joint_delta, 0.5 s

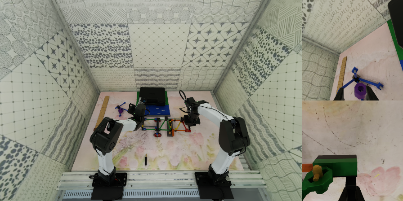R joints 15 103 76 -60 1 18, 327 -222 80, 2 -1 -100, -5 -100 0, 10. L joints -28 108 55 31 -52 32, 470 206 140, 87 43 -26, 10 -65 -75, 29. Camera -99 53 877, 64 0 -77, -1 -100 -1

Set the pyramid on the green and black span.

R500500500500500500490 L597642619432487366503
